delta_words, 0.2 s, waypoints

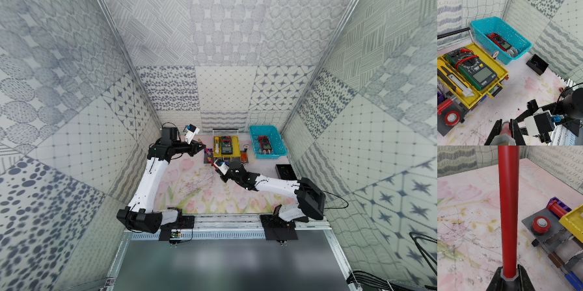R -7 712 379, -72 47 52, 54 -9 83, 14. L -85 519 419, 81 41 41, 56 -36 -75, 10. Camera 887, 0 77 63, 100 0 0

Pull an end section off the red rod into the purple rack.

R up 2 away 1 cw 1 close 14 L left 2 down 3 tipnear 1 close 10
